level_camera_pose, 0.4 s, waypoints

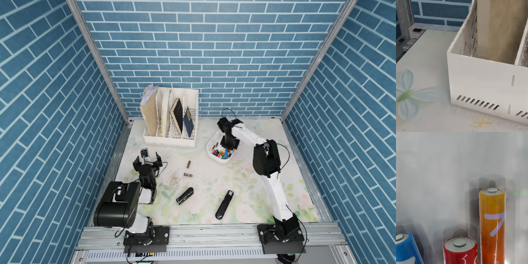R 209 865 575, 15 98 9, 90 -10 -42, 11. L -265 769 462, -29 18 94, 96 3 29, 91. Camera 895, 1 77 64, 100 -1 0
R552716394515598509590490458011 L434692366471518594596503529091

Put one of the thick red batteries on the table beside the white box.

R551722392517598506590486460016
